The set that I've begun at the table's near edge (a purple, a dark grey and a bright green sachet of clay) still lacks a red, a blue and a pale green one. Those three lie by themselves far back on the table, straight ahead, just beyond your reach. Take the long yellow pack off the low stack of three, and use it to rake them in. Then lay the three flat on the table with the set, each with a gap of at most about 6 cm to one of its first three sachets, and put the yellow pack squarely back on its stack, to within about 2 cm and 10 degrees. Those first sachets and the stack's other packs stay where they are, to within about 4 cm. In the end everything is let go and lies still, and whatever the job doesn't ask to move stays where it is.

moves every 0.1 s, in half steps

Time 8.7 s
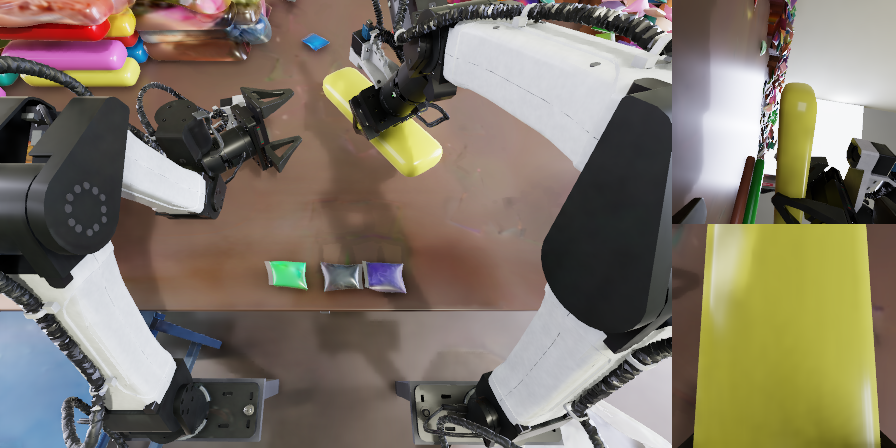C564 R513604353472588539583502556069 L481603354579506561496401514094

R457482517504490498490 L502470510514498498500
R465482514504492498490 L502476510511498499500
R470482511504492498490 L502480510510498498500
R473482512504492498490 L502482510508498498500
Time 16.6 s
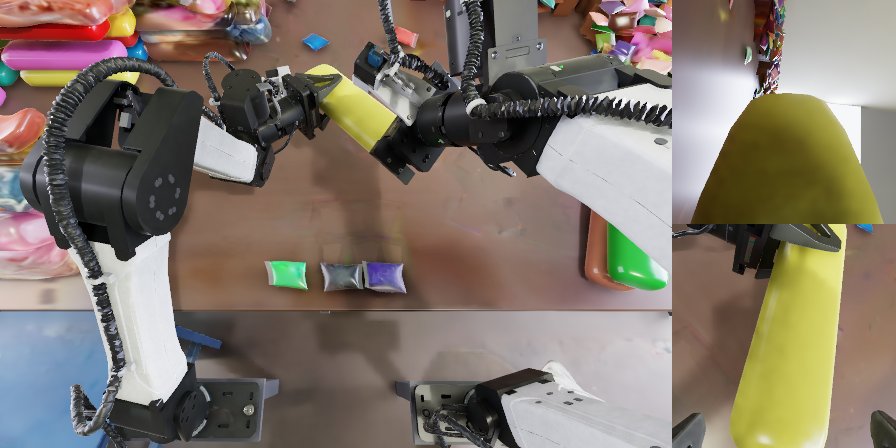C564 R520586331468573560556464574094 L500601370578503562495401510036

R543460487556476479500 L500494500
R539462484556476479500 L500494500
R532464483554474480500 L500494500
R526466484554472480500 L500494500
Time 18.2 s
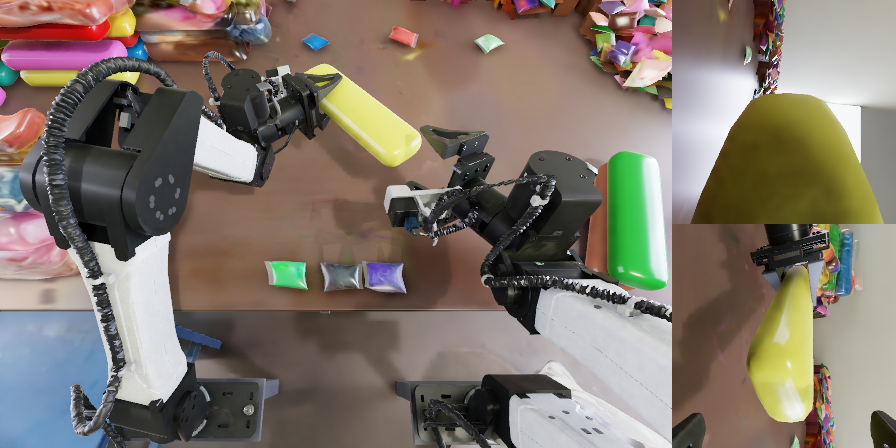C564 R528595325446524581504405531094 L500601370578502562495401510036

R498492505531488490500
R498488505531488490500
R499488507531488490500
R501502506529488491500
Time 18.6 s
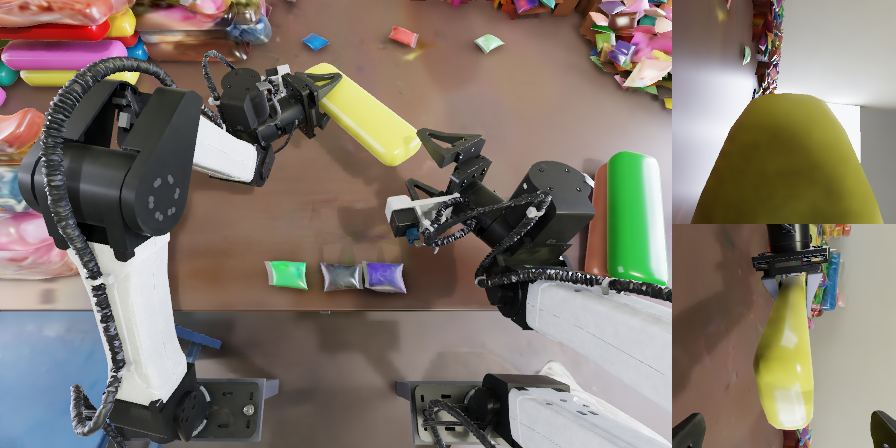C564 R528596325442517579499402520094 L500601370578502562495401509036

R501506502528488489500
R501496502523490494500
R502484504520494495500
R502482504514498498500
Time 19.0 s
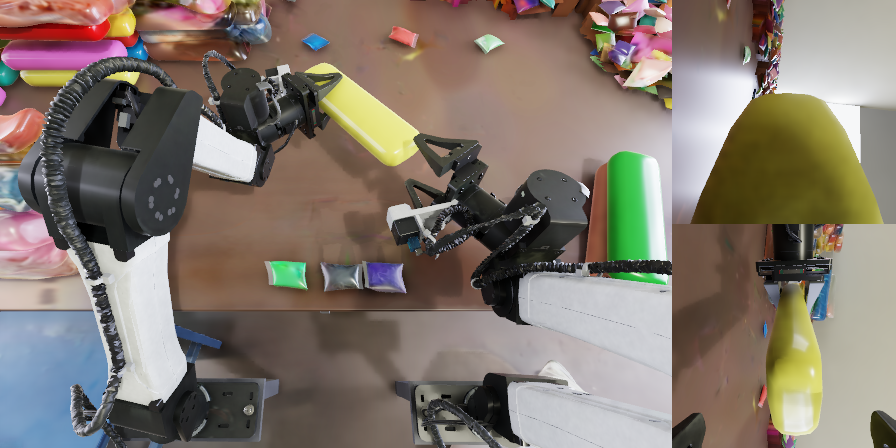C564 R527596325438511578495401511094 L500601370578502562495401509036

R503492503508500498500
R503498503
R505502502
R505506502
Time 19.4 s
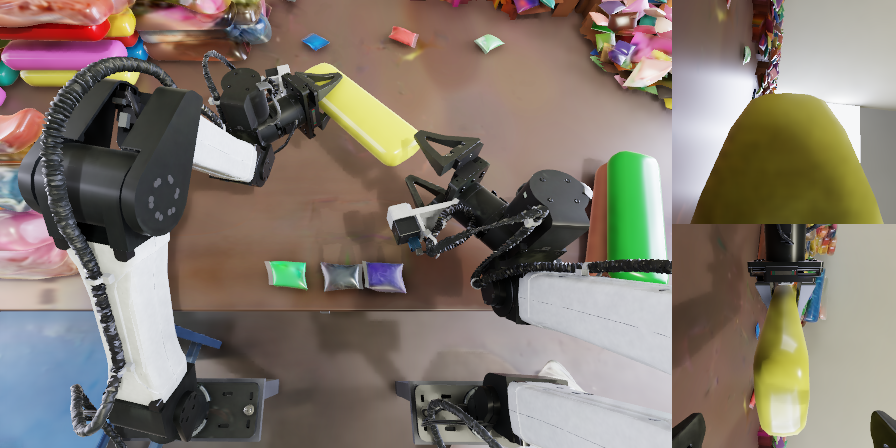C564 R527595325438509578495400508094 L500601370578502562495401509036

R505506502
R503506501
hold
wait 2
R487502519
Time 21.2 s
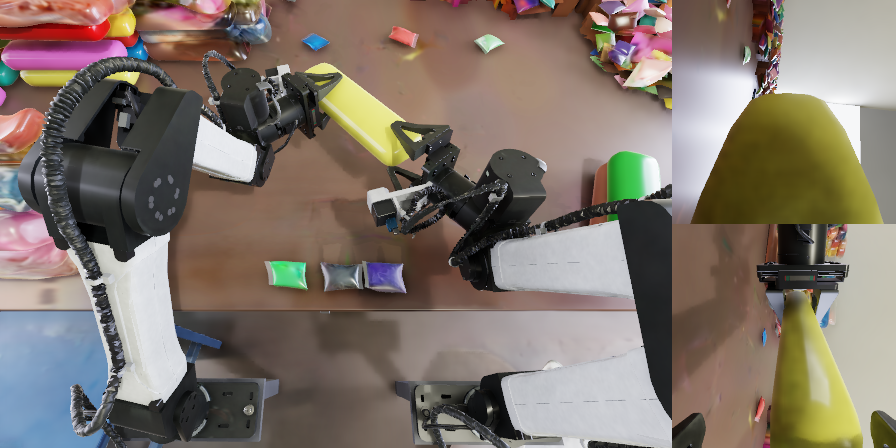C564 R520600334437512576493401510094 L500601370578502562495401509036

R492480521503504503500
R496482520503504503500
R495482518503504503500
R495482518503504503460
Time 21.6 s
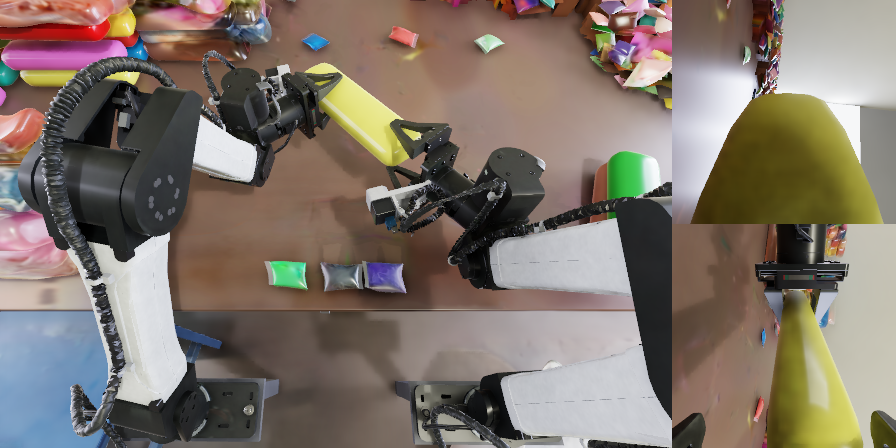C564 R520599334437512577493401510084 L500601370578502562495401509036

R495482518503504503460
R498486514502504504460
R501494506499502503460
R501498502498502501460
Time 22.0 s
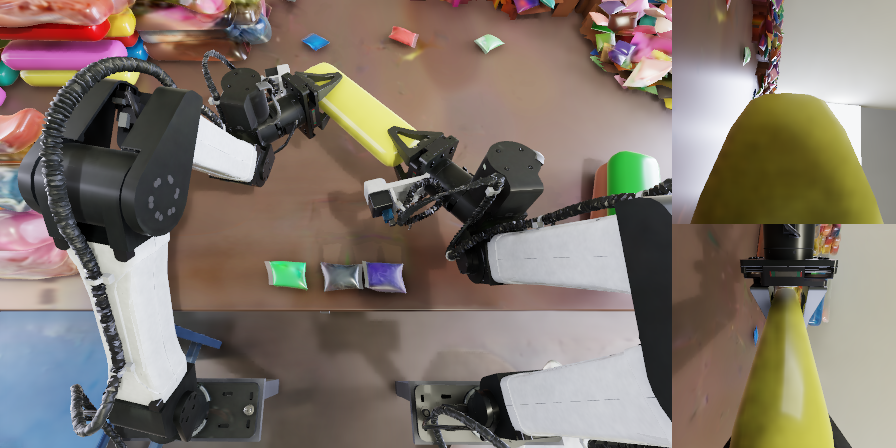C564 R520597336438510578494400507034 L500601370578502563496400509036

R501504502498502501468
R501502502498502501468
R501502502498502501468
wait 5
L502500499498500501540
L502500499498500501540
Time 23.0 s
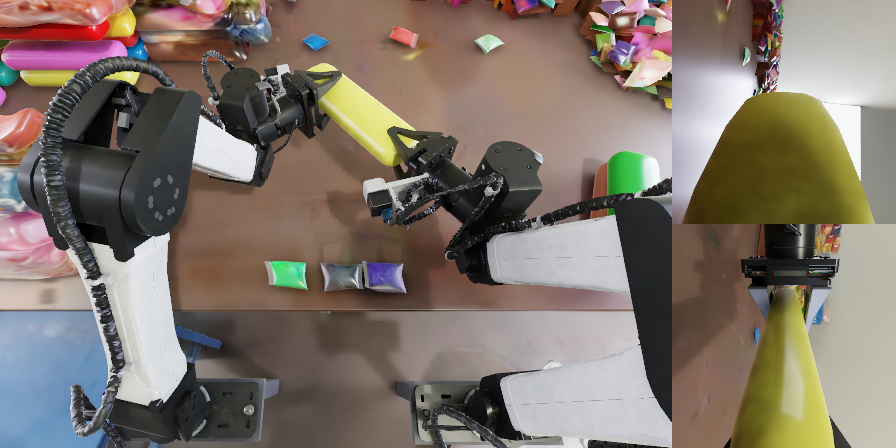C564 R520598336439511578495401510033 L500600370578502563495401509058

L502500499498500501540
R499486498506496499490 L502508499498500501521
R497484497508496498490 L502510499498500501516
R497482497510496498490 L502510499499500503506
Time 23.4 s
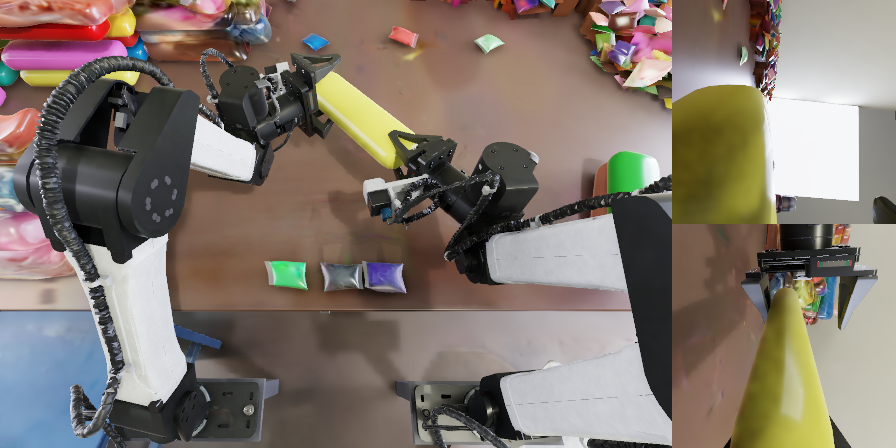C564 R520600337440514579495401514033 L500599370578501563495401509093

R497480497510494498490 L502510499
R497482497510494498490 L502510499
R497482497510494498490 L502510499
R494482496510494498490 L476510482
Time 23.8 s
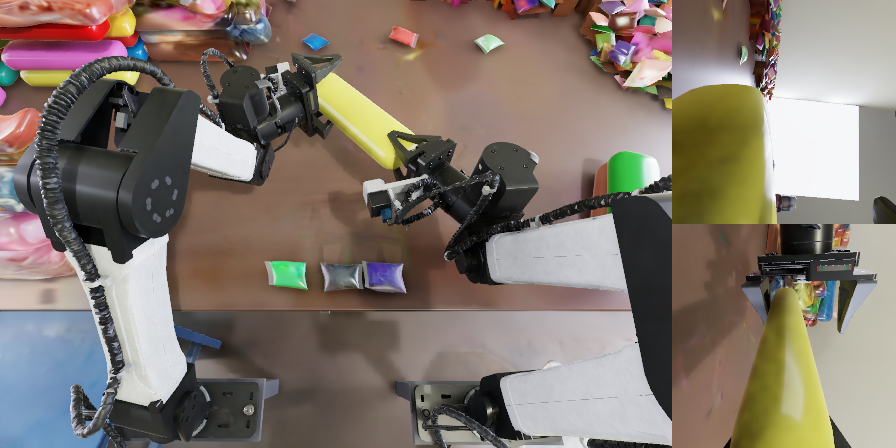C564 R520600336439514578494401513033 L500599370578501562495401509093

R495482498509496500490 L451510465
R497482499509498500490 L440510455
R494482516504502500490 L426502448
R490486531502506499490 L422496445
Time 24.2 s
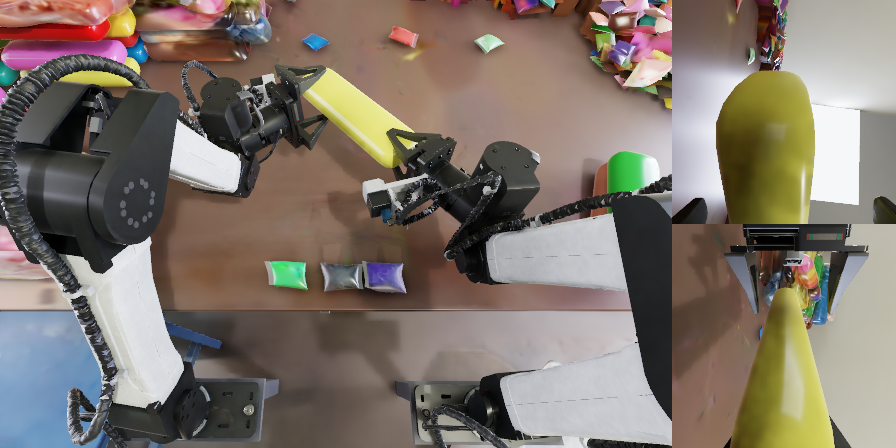C564 R519597337438511578494401509033 L492601364577504564495401512093

R488488541499508498490 L430496444504504500500
R484498560492512497490 L437498443504506500500
R481516575482518495490 L439498442504506500500
R483528587475522494490 L439502438504506500500
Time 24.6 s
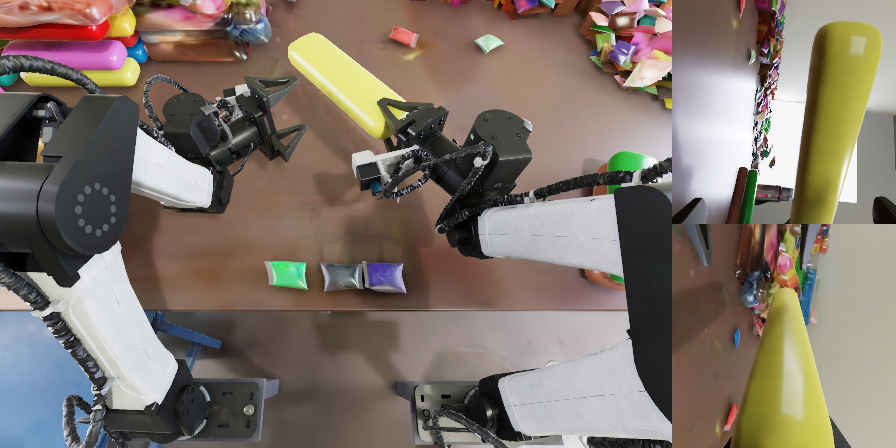C564 R514589346438506578494400503033 L481600357576503564494401511093

R486538590473526493490 L436502437504506500500
R489544591470528492490 L436502437503506501500
R488548589470528492490 L439500438503506501500
R488546589470528492490 L461500452503508501500
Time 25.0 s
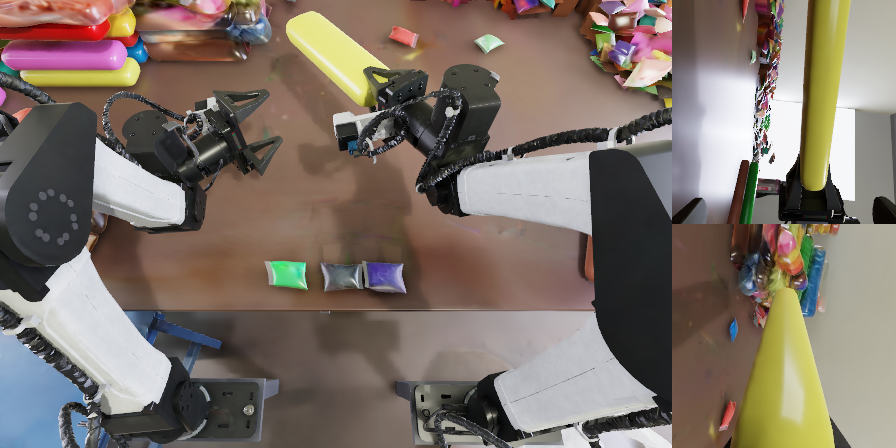C564 R510587360445511583492401508033 L471600349576502565494401510093

R488544589470526492490 L481502469503508501500
R487542587470526492490 L499506478501508502500
R487544587472526491490 L501510482
R484546586473526493490 L500510485
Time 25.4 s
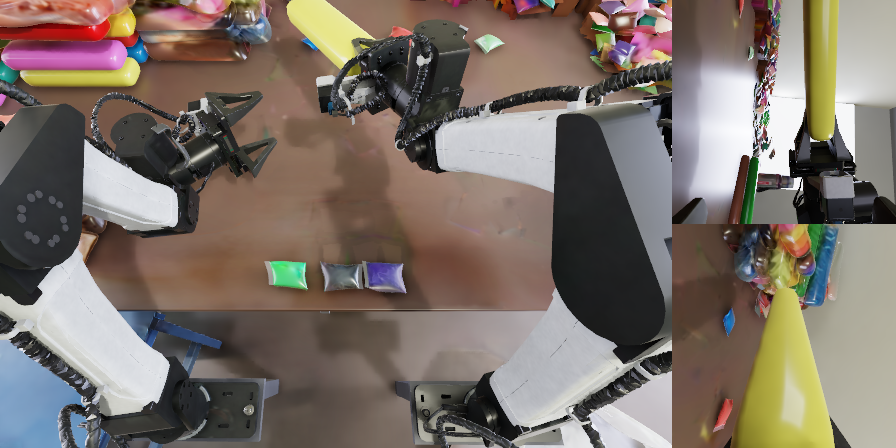C564 R505585374452516586490401513033 L470599348578501563494401508093

R485550584471526494490 L500510485
R486554585473526495490 L499508487
R486558585474526496490 L497506493
R485560584477524497490 L495502498
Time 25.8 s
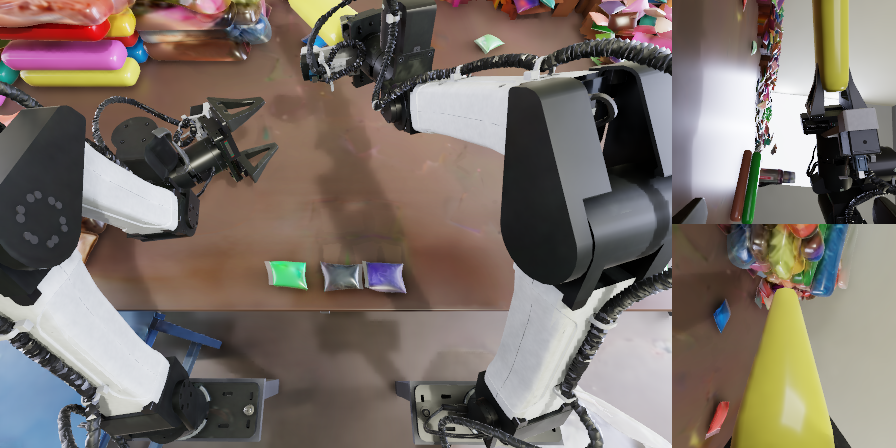C564 R501585388458521589490402518033 L470600346579502562495401509093

R485568582479522498490 L496500500
R484574580484520499490
R485576577487518500490
R485582577489516501490
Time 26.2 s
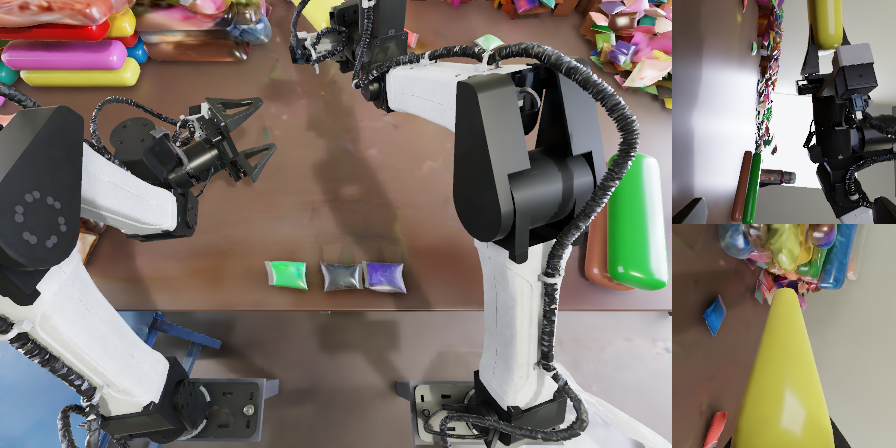C564 R497590401463522590490402519033 L470600346578502562495401509093

R484584575492514502490
R483582569495514502490
R490572546493512503490
R492566536495510502490
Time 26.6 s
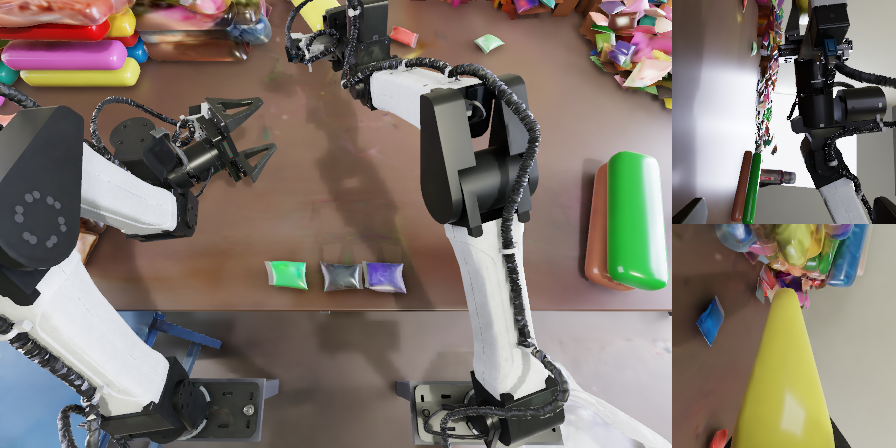C564 R494597411465520591491402518033 L470600346578502562495401509093

R493558532495510502490
R492550535498510505490
R494552529497510503490
R496556524495508502490
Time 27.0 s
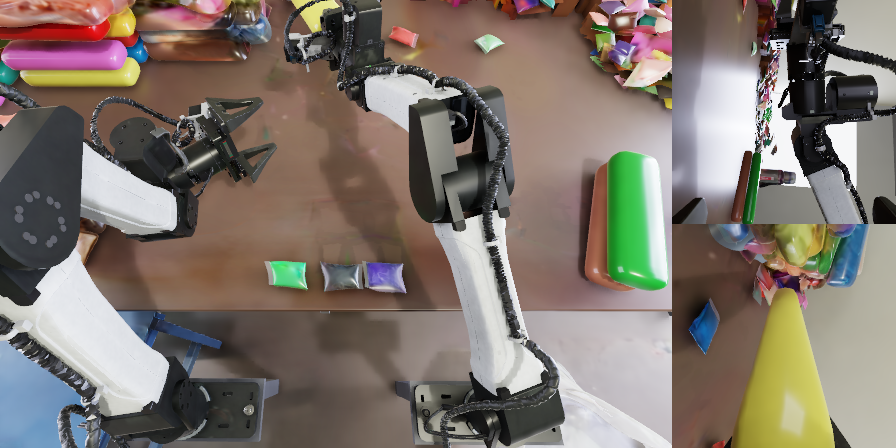C564 R492599416465516592492401514033 L470600346578502562495401509093

R497556521493508503490
R496552520493508503490
R497552517493508503490
R497552517493508503490
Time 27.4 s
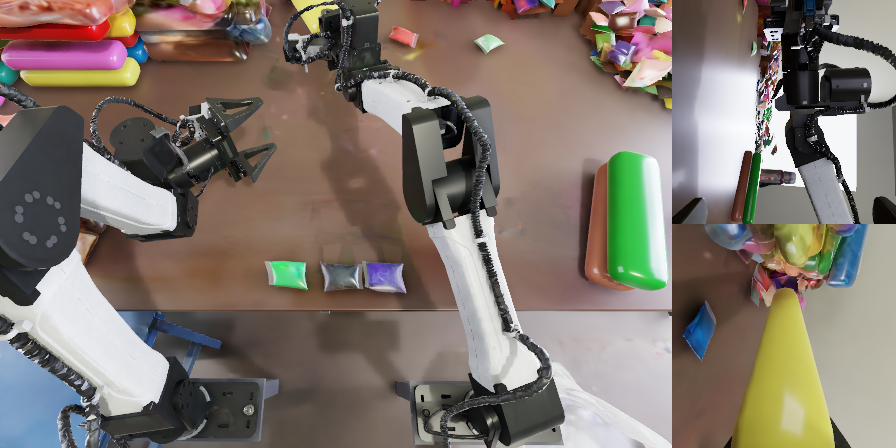C564 R491601419465514593493401512033 L470600346578502562495401509093

R498554514490508502490
R500554509490508502490
R500552504487508501490
R502548504489508501490
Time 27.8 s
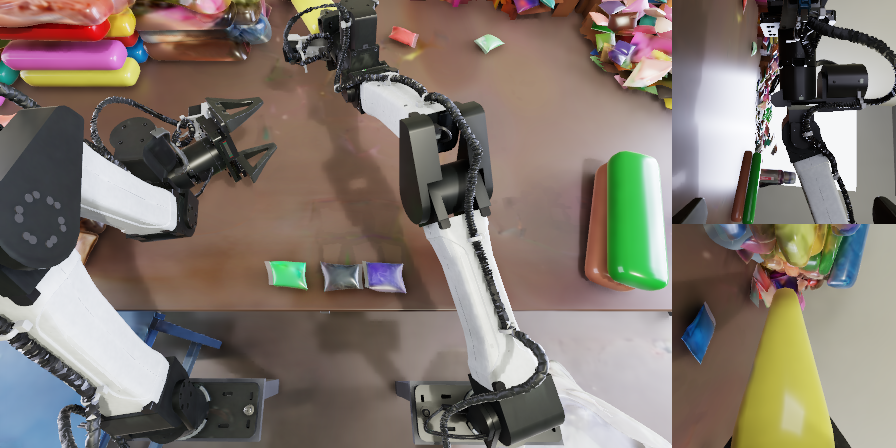C564 R491602420465513593493401512033 L470600346578502562495401509093

R502546504490508502490
R502546504490508502490
R502546504490508502490
R501542502489508501490
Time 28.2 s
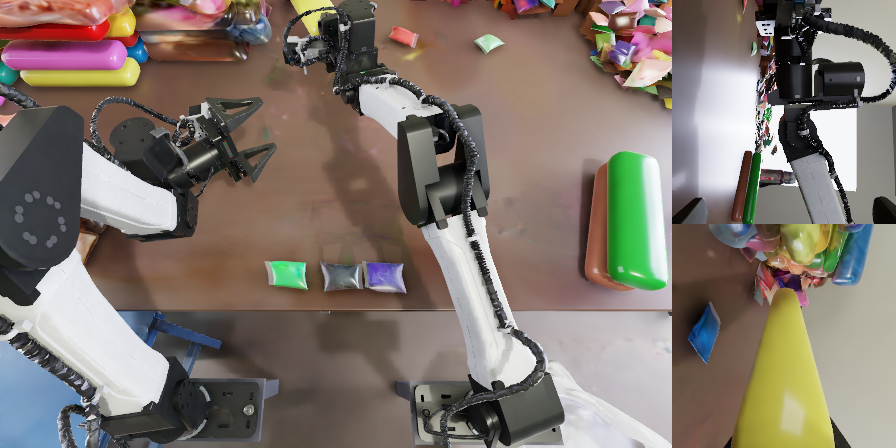C564 R491605420466515593494401514033 L470600346578502562495401509093

R502532499491506500490
R502512499
R503494501
R503488501
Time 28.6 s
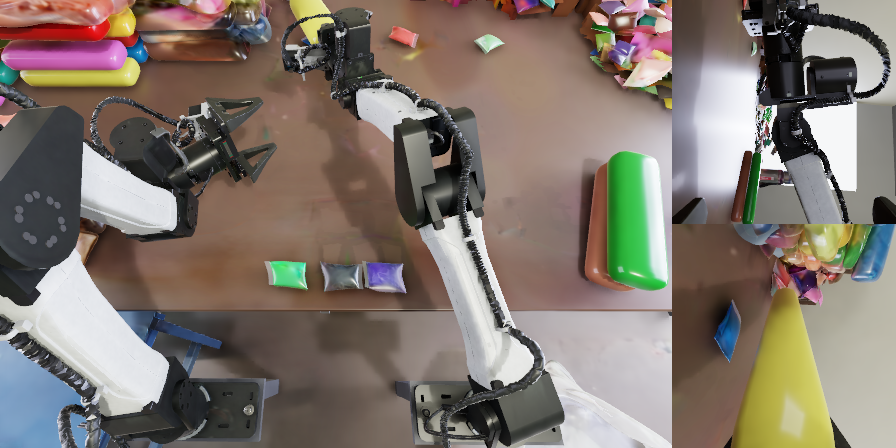C564 R491609420468519593494402518033 L470600346578502562495401509093

R501488502
R501488502
R500488500
R500490500
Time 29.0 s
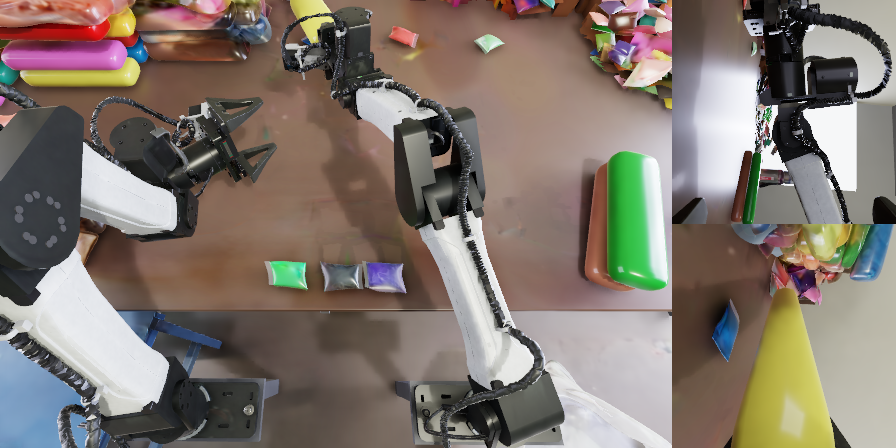C564 R491609420469519593494402518033 L470600346578502562495401509093

R500492500
R500492500
R500494500
R500494500
R500494500
R500494500
R500494500
R500494500
R500494500
R500494500
R500522500495500498490
R500548500487500495490
R499574498480500494490
R498600496472498491490
R506596475466498489490
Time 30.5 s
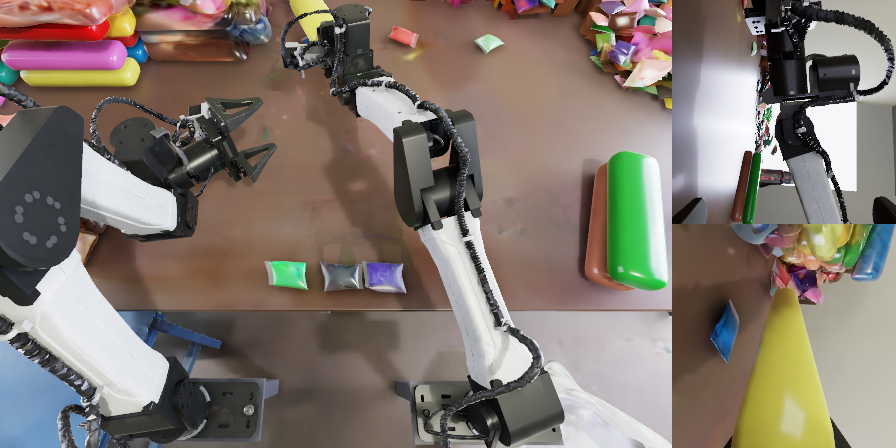C564 R491610421469521593493402520033 L470600346578502562495401509093

R513584452464500488490
R522558428461500487490
R525498416466500487490
R528494406458498486490
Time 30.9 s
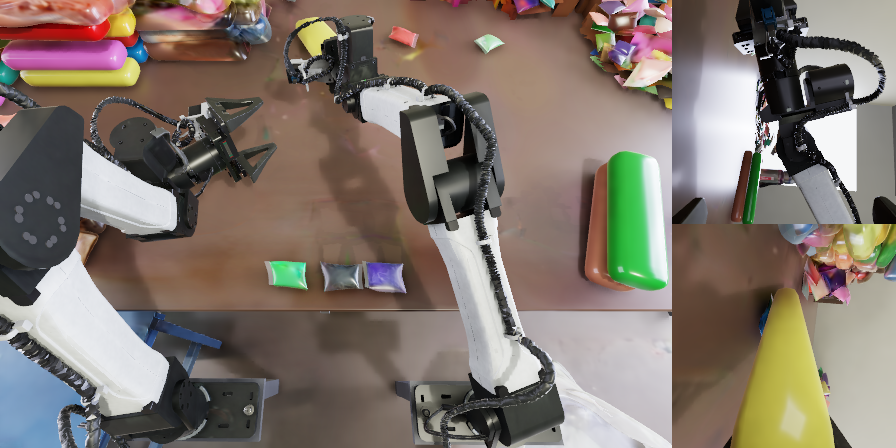C564 R494614412470533589489406531034 L470600346578502562495401509093

R529500401461498487490
R530508396464498488490
R531510394466498487490
R530516392466498489490
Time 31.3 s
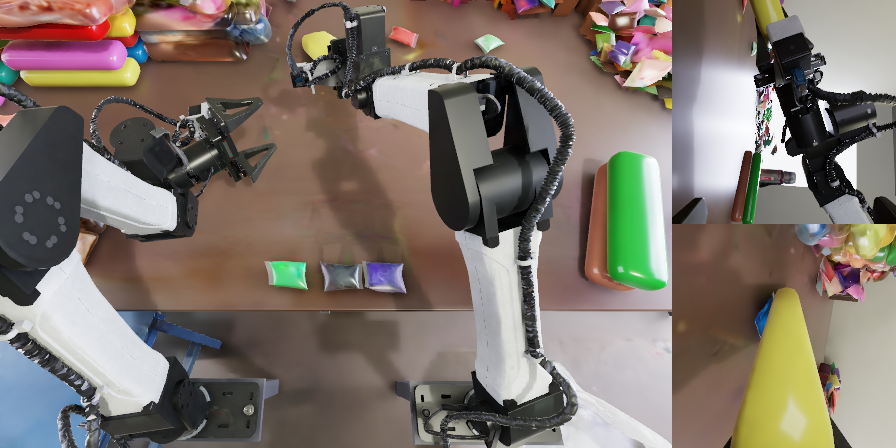C564 R498609399471543586486410541034 L470600346578502562495401509093

R529520390468498488490
R530522387468498488490
R532526387469498490490
R531530385471498489490
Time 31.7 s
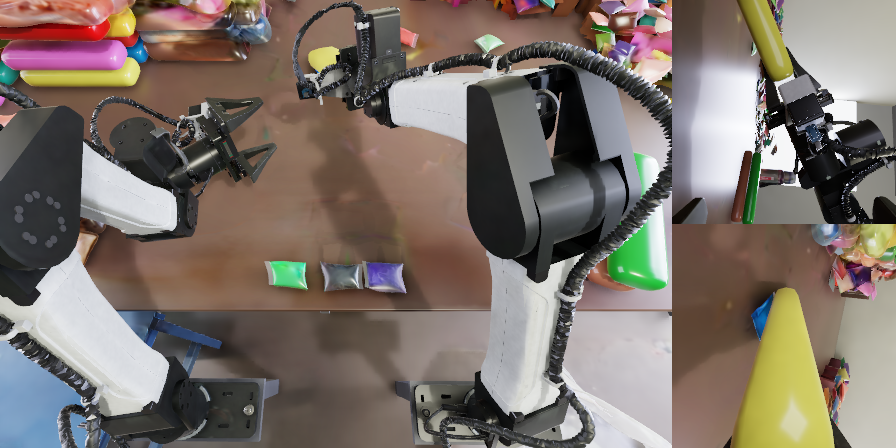C564 R503606386472549583484413546034 L470600346578502562495401509093

R530532383472498491490
R529536381474498490490
R529538381474498490490
R529540381474498490490
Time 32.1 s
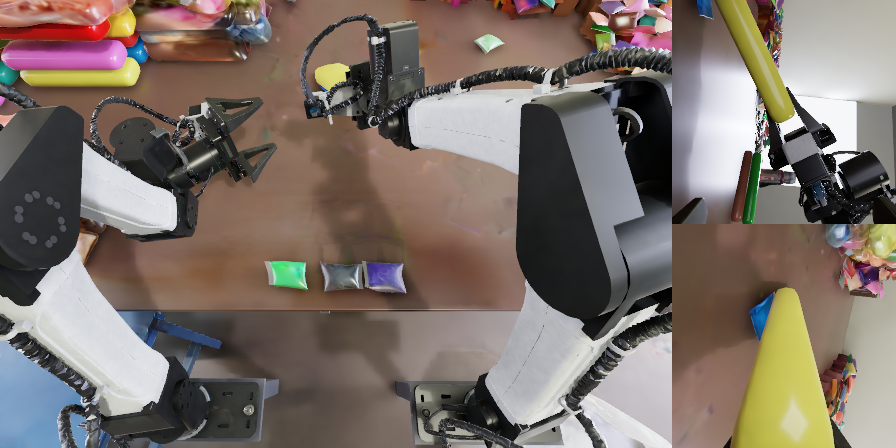C564 R507604372472552581483415550034 L470600346578502562495401509093

R532542382476498491490
R534546381476498491490
R534546381476498491490
R534548381476498491490
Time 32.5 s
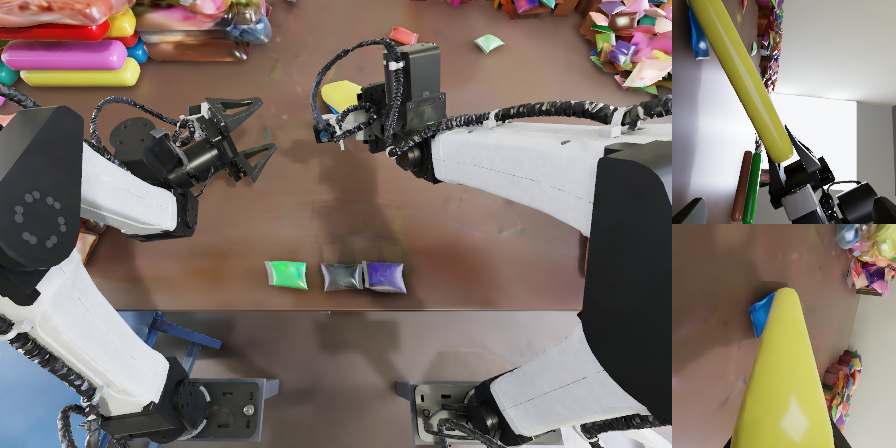C564 R511603359473554580482416551034 L470600346578502562495401509093

R533550379476498491490
R533552379476498491490
R533554379479498492490
R536556380479498492490
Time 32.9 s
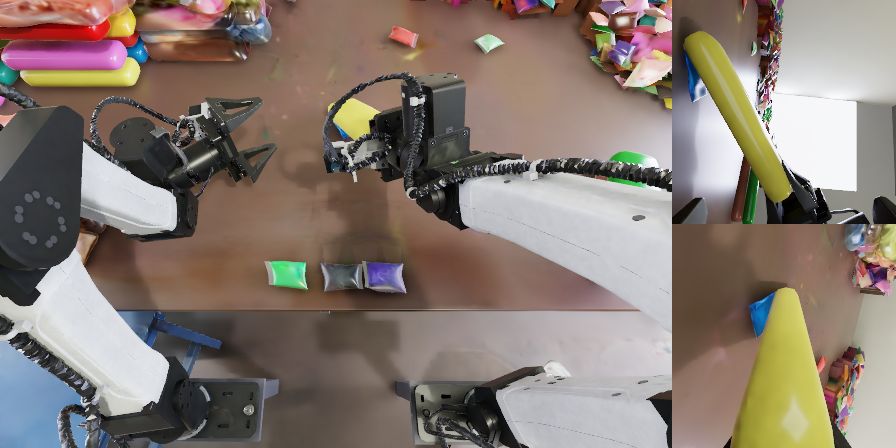C564 R516603343472555579482416552034 L470600346578502562495401509093

R536556380479498492490
R535556383479498492490
R534558381476498491490
R534558381476496491490
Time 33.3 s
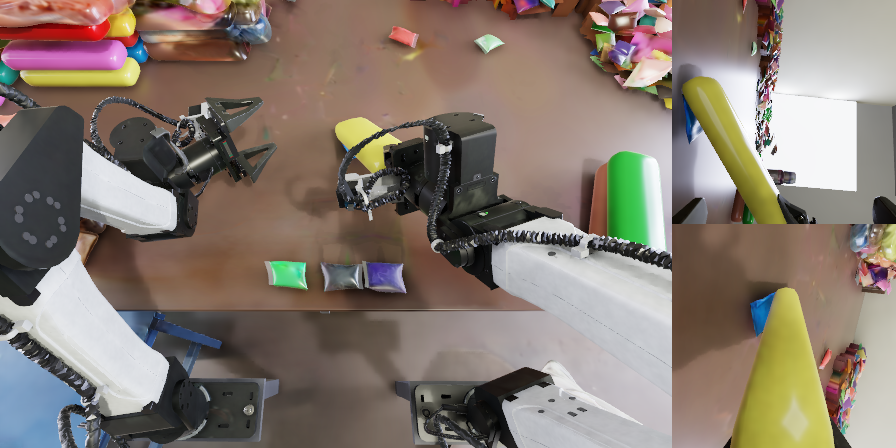C564 R520603329472555579482416551034 L470600346578502562495401509093

R536560380476498491490
R537562380476498491490
R536562380476498491490
R522516424483498492490
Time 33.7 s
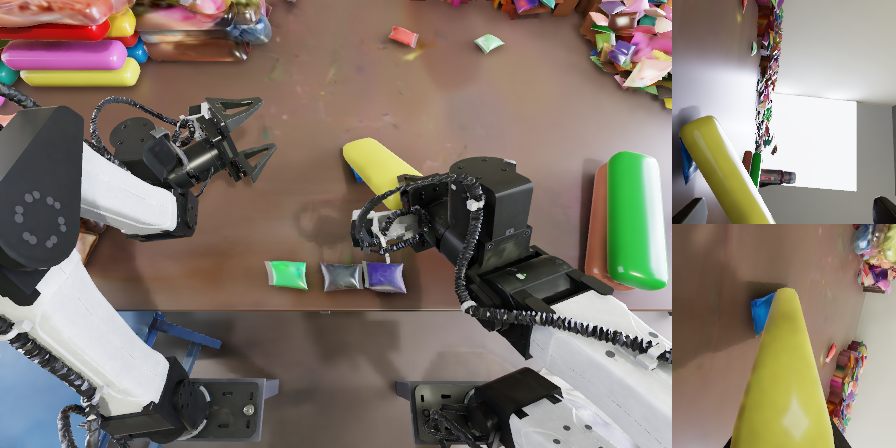C564 R525603315471554579481416551034 L470600346578502562495401509093

R508472465489498496490
R498432505495500498490
R493400527503500501490
R500416548505502502490
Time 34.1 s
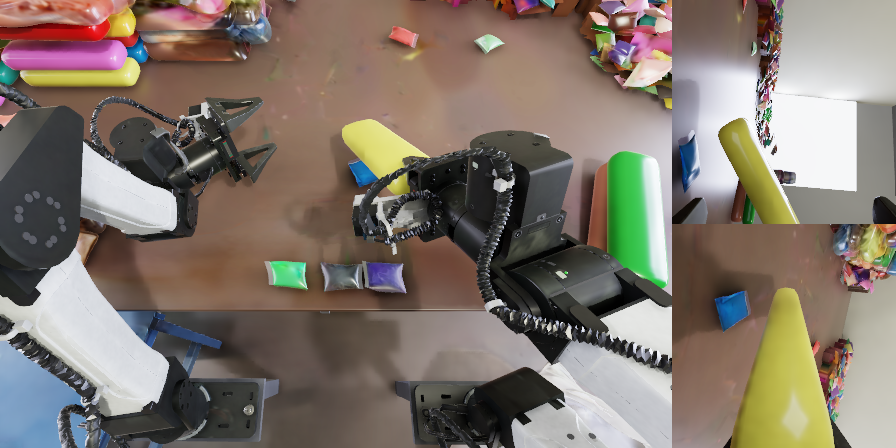C564 R524591316471551581482414548034 L470600346578502562495401509093

R510458559502504499490
R516500565494506496490
R517516571494504496490
R515504581502502499490
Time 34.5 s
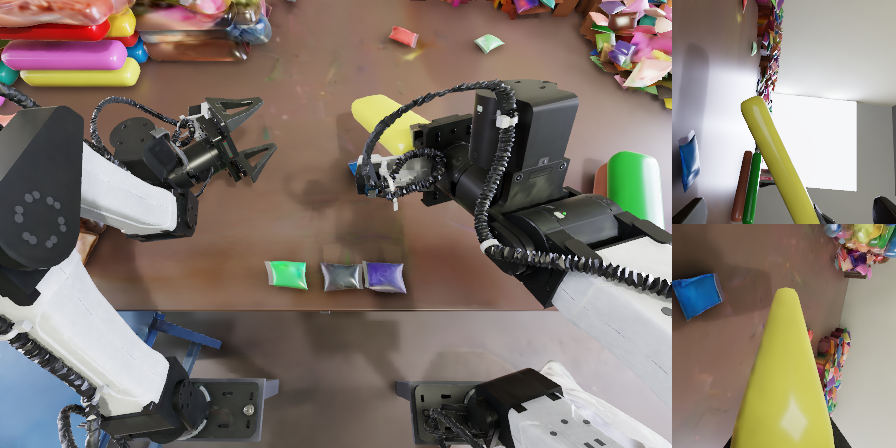C564 R527587328476551582485414549034 L470600346578502562495401509093

R513492591509502500490
R507486567510500502490
R505486568510498502490
R507488574510500502490
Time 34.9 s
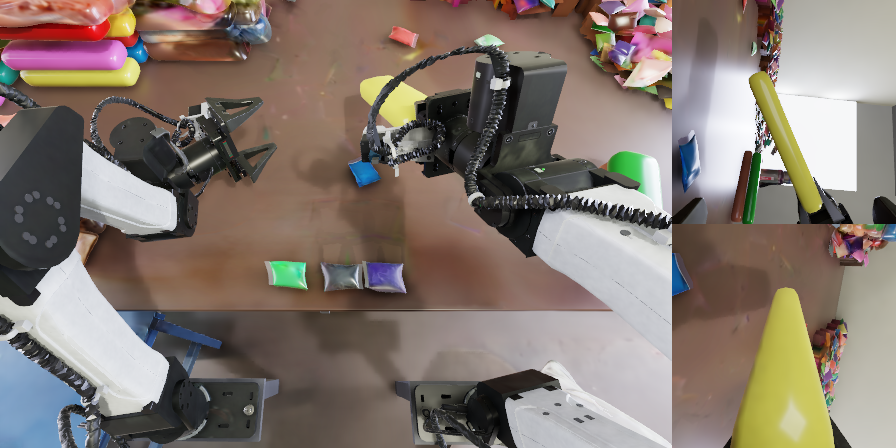C564 R529586340479549585488413547034 L470600346578502562495401509093

R512492589509502500490
R508498567506500499490
R510498566507500501490
R511498572507500501490
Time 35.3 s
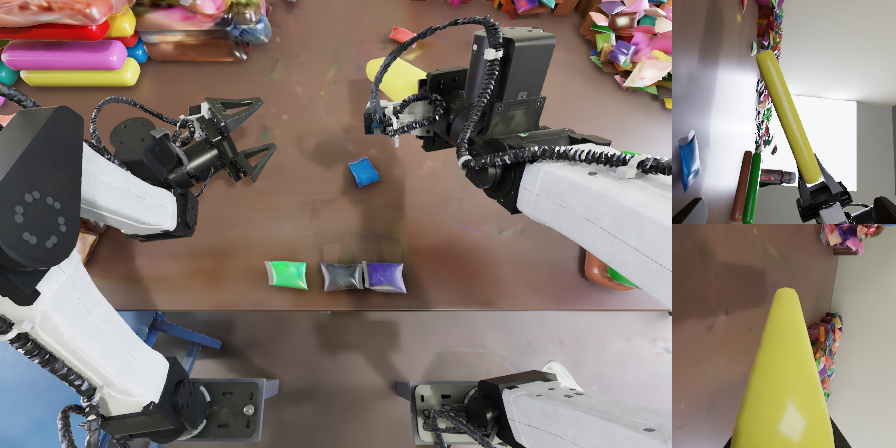C564 R531587350481546587489411545034 L470600346578502562495401509093

R515498590507502501490
R512500569
R513500567506502499490
R513502571506502499490
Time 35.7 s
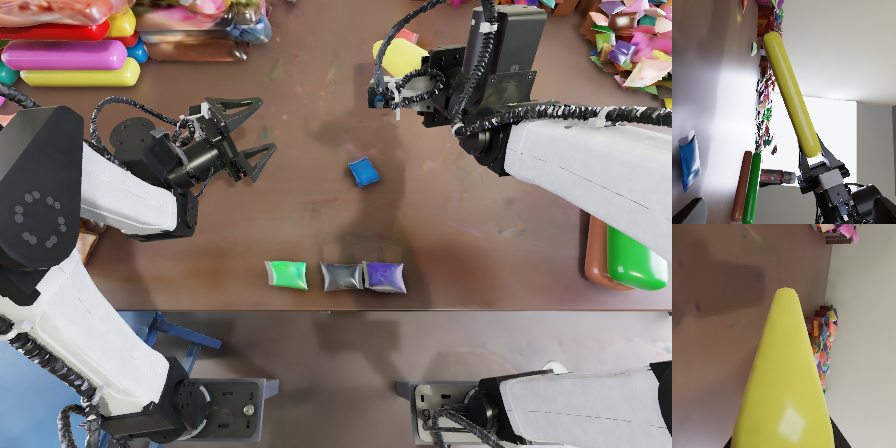C564 R534586363484543589492410542034 L470600346578502562495401509093

R517504589507504501490
R516506569
R519508566504504500490
R520508572504506500490
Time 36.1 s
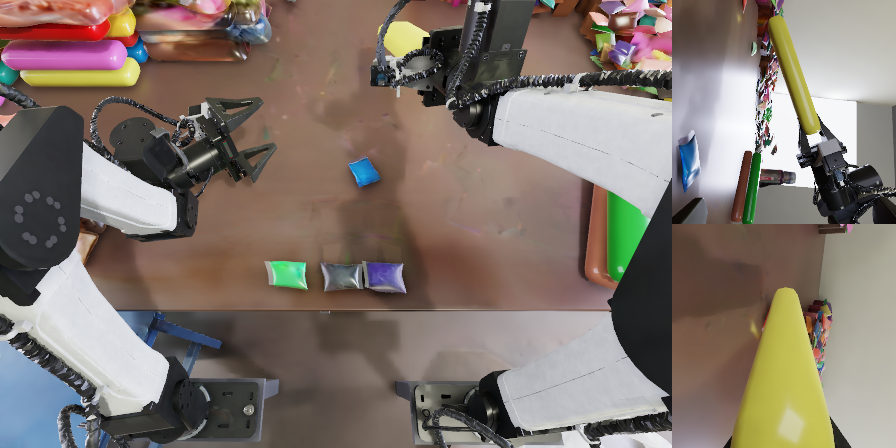C564 R536586374486540590493409540034 L470600346578502562495401509093

R521508589504508500490
R520510568503506501490
R523518564503508501490
R523522571503508501490
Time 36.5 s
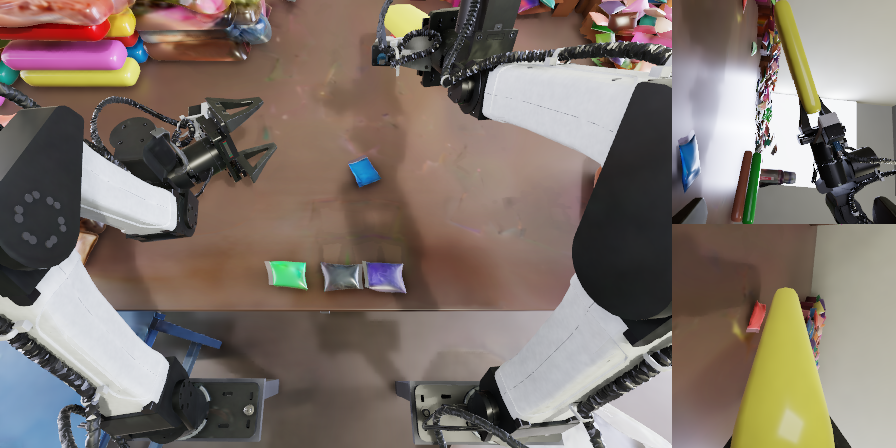C564 R537586385488537592494407537034 L470600346578502562495401509093

R525524590505510502490
R523524569503508501490
R523532564503508501490
R521534570503508503490
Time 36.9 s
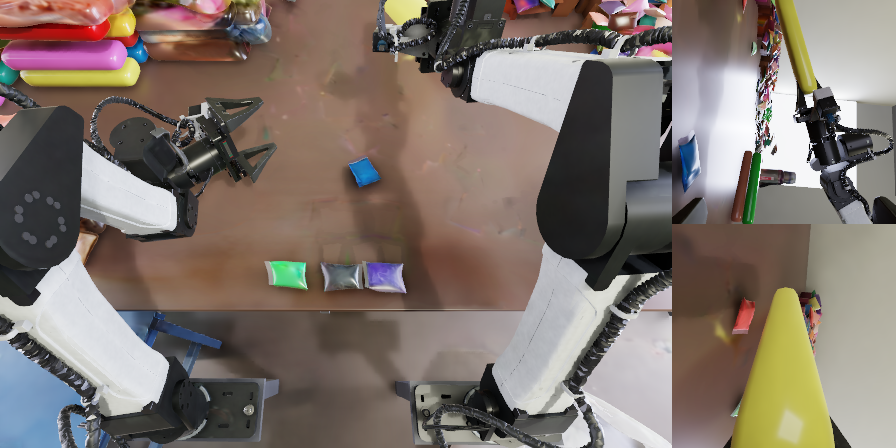C564 R539589397490534593495406534034 L470600346578502562495401509093

R519536586508508503490
R518536564503508503490
R519546562503508503490
R517548567505506502490
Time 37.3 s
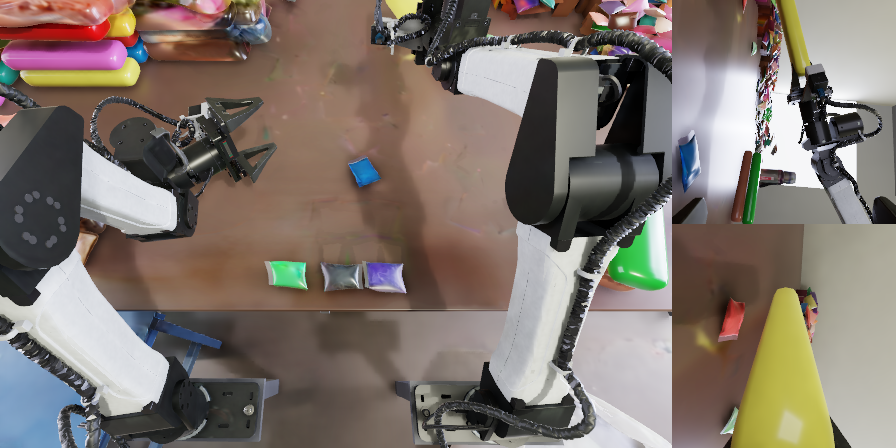C564 R539592408491530595496405530034 L470600346578502562495401509093

R515548577508506503490
R516548559505506502490
R515550548503506501490
R515544542503504501490
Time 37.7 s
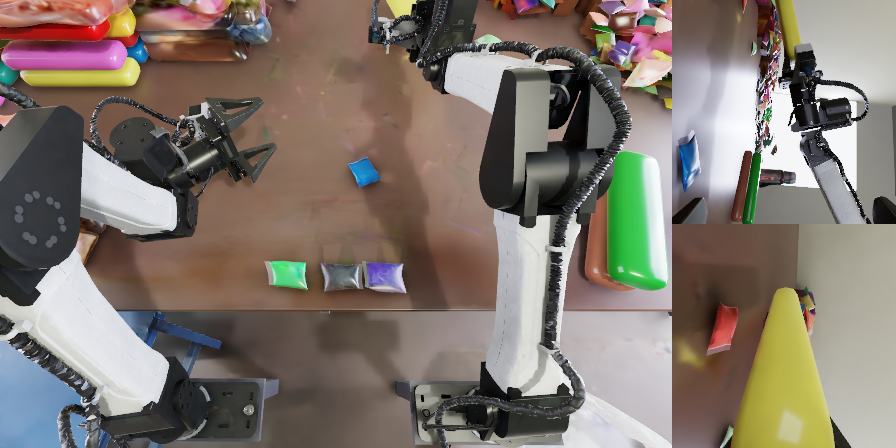C564 R539598417492527596497404527034 L470600346578502562495401509093

R513536543505504502490
R514536535
R513538529503504501490
R513536525
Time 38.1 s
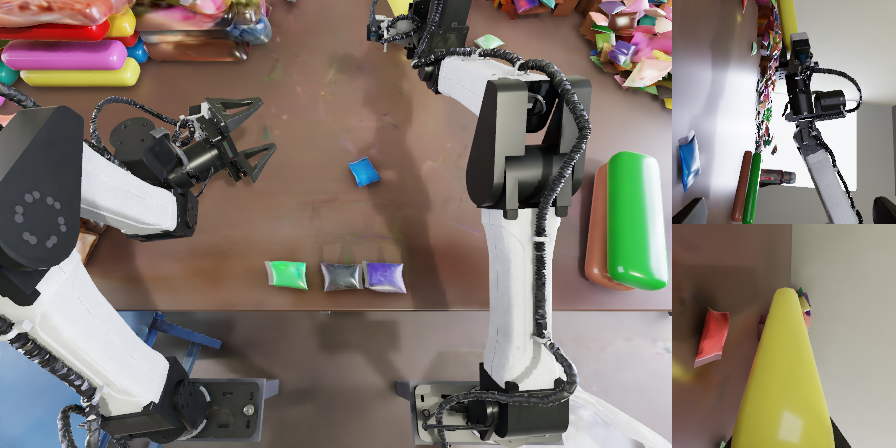C564 R539600423492523597497403523034 L470600346578502562495401509093

R514536522
R514536520501504502490
R515536519
R515540519
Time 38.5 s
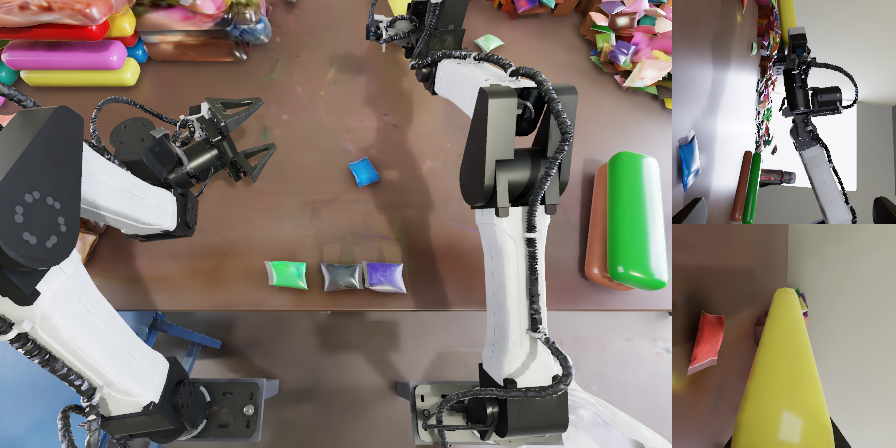C564 R539601425492521597497402521034 L470600346578502562495401509093

R514538516
R515536509496504502490
R515538504494504501490
R515538504494504501490
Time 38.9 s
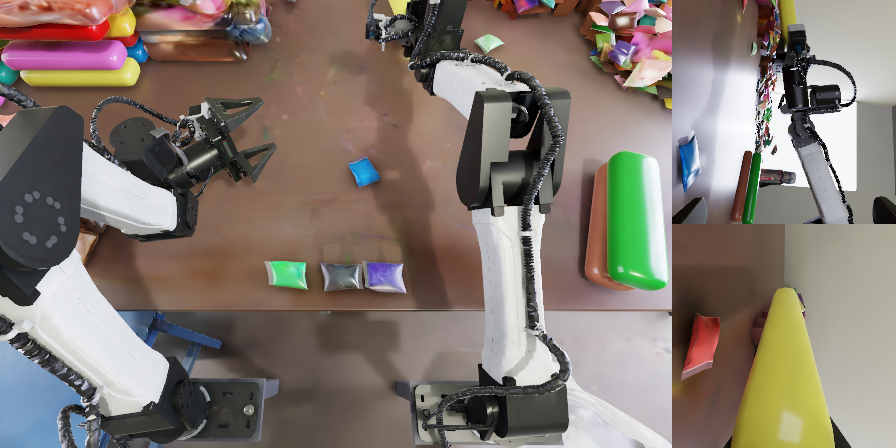C564 R539601427492519598497402519034 L470600346578502562495401509093

R517538503494504501490
R515536504494504501490
R514534502494504501490
R512524501494502501490
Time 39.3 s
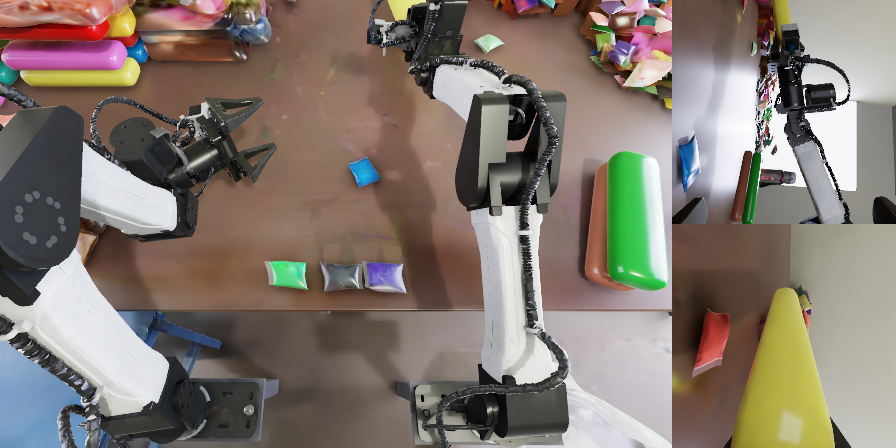C564 R540604427493521598498402521034 L470600346578502562495401509093

R506510499
hold
R496494500
R495496498
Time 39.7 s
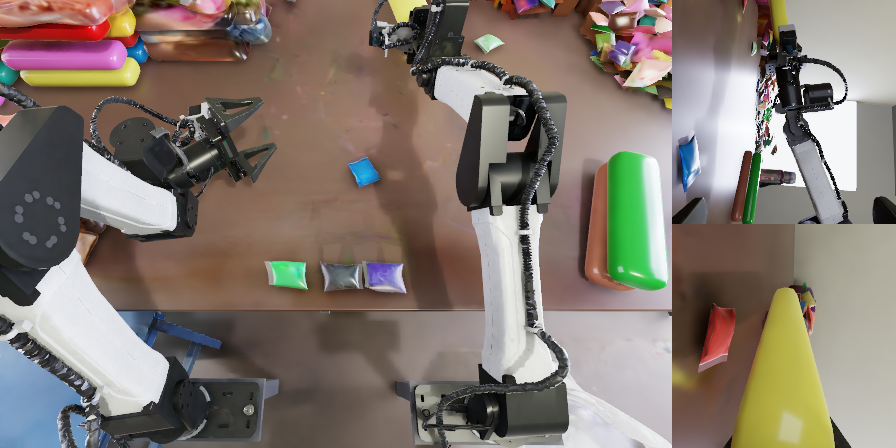C564 R541606427494522597498402522034 L470600346578502562495401509093

R495498498
R495500498
R495500498
R496498500
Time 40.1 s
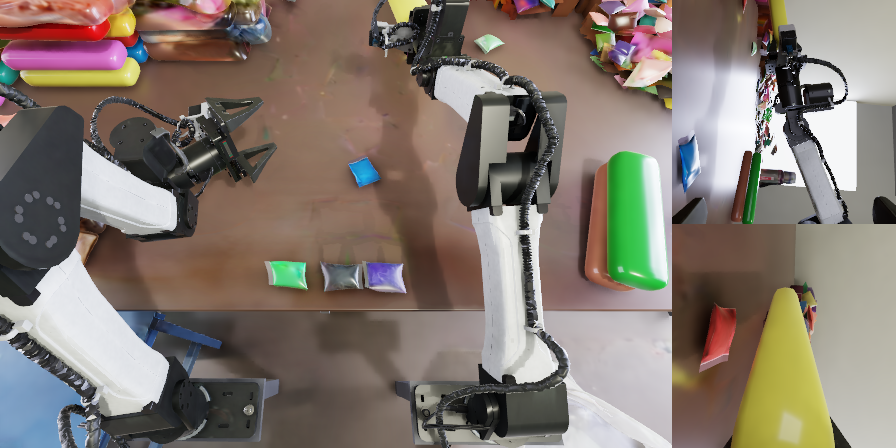C564 R541606427494523597498403523034 L470600346578502562495401509093

R496496500
R496496500
R497496499
R498494501
R500494500
R500494500
R500494500
R500494500
R500496500
R500496500
R498524501496500500490
R497552503487500500490
